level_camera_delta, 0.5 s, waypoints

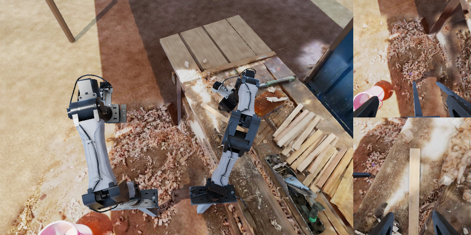R 218 865 562, -33 91 25, 64 2 77, 54. L -266 681 402, -1 89 46, 100 -1 4, 92. Camera 984, -2 87 49, 100 2 0

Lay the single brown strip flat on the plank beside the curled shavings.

done
